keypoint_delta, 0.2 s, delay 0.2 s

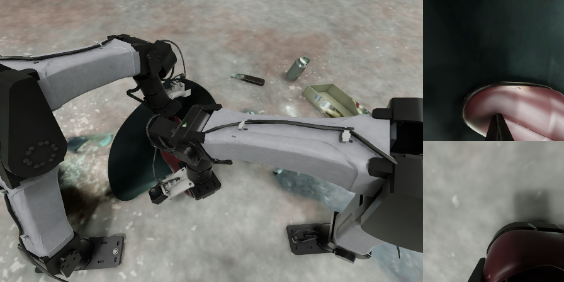R -26 480 87, -6 96 -27, -50 20 84, 17. L -125 493 318, 16 99 -6, 77 -16 -61, 0. Camera 542, 2 90 44, 100 -2 0

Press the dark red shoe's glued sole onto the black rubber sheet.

R498511489487507524505499496 L504500493491503502491501502
